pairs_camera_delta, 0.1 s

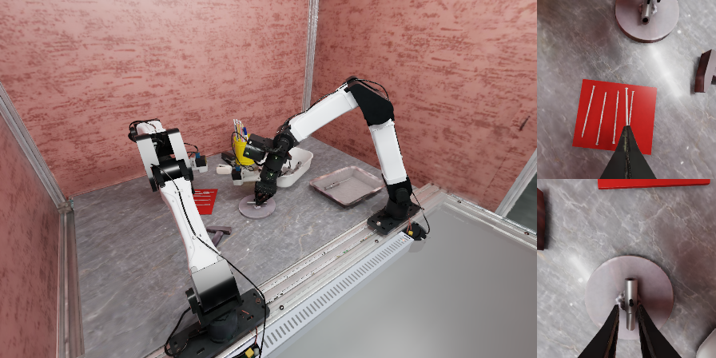R -33 70 851, -33 78 53, 1 -56 83, 27. L -263 42 847, 48 70 53, 15 53 -83, 1. Camera 561, 0 -84 -55

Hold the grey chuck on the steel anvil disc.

R: position x=-20 y=-32 z=-18 rotation rx=+0.7 ry=-13.1 rz=+18.8 grip=+1 | L: position x=+0 y=+0 z=+0 rotation rx=+0.0 ry=-0.1 rz=+0.1 grip=-1
